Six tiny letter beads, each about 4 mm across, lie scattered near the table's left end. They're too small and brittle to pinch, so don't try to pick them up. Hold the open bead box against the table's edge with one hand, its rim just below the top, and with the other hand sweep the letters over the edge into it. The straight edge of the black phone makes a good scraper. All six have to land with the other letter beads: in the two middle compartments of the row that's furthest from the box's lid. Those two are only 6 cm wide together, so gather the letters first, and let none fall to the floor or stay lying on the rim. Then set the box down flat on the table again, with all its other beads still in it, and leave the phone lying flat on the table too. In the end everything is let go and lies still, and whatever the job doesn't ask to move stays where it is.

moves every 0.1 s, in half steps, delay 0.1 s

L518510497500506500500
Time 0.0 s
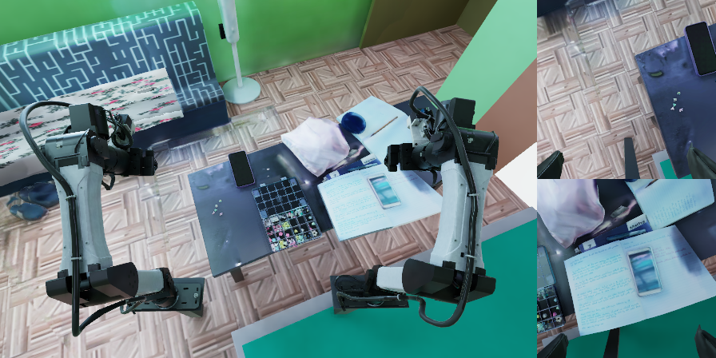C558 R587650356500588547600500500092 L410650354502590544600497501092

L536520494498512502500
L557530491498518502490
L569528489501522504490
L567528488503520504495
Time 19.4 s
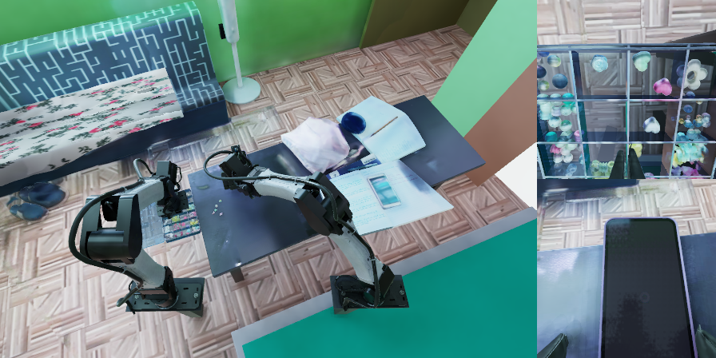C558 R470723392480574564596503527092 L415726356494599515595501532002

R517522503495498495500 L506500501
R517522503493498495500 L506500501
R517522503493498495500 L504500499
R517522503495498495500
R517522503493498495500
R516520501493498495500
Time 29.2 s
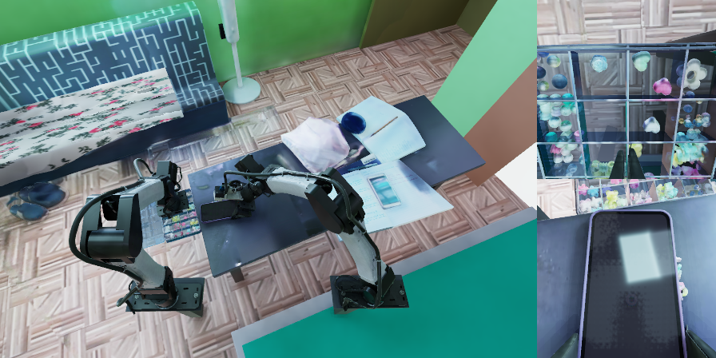C558 R464725355438577486482504598073 L415726356494599514595501532002

R517424469
R517408479502516500490
R511404490507532503490
R515426492504544499490
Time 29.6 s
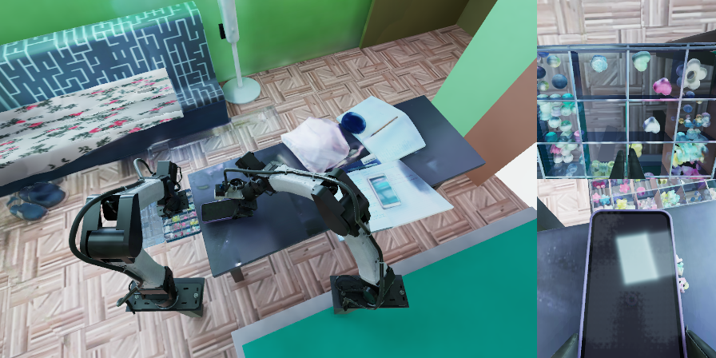C558 R466717353438578487485505599073 L415726356494599514595501532002

R523456492499552496490
R530486495495556493490
R534498499495560491490
R533500503497562492490
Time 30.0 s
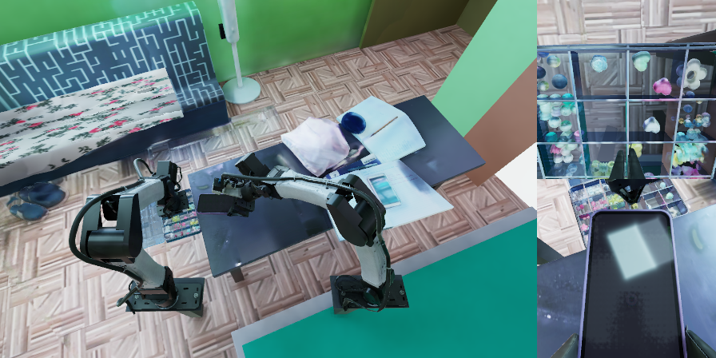C558 R465709352436577502507503600073 L415726356494599514595501532002

R531496505499564494490
R531496507501564496490
R534496509501564496490
R534496513503566495490
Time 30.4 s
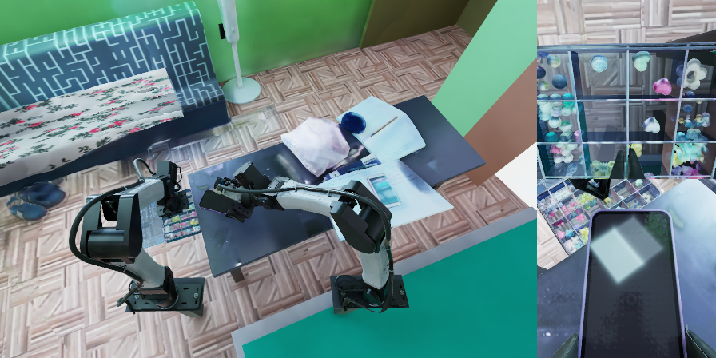C558 R466710351440578518533503594073 L415726356494599514595501532002

R537496515503566495490
R537494517506568497490
R539490516506568499490
R539490518508568499490
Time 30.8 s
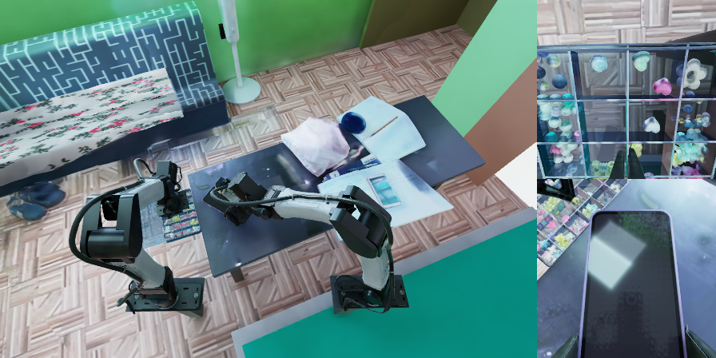C558 R467711351448579532557503582073 L415726356494599514595501532002

R539490518510568498490
R544496520510570496490
R542502522510570496490
R532498525510554498490
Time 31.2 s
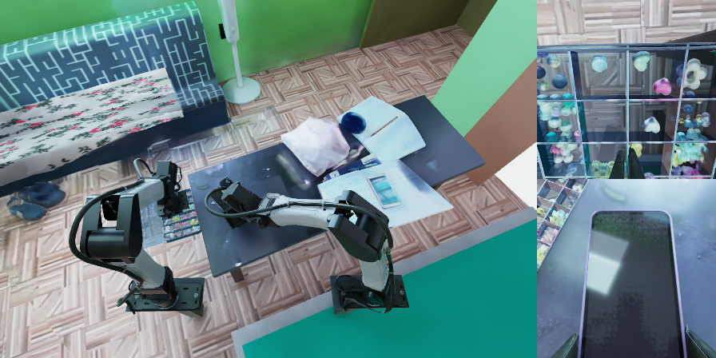C558 R470712350460580545577502564073 L415726356494599514595501532002

R525500529512546498490
R526510524512542496490
R527518520511542494490
R527518516509536493490
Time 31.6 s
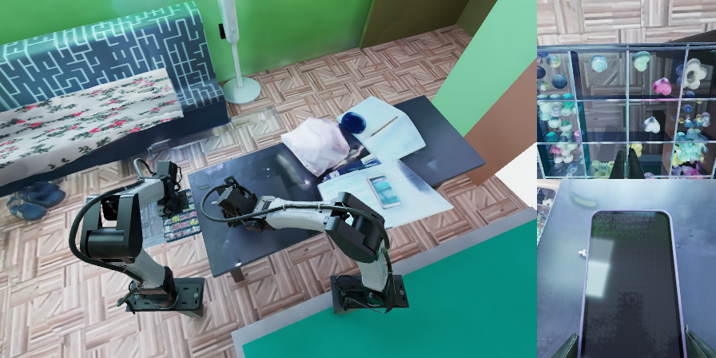C558 R471713352469579553588503548073 L415726356494599514595501532002

R525512518511534494490
R523508521511534494490
R521504521511528494490
R521502519511520494490
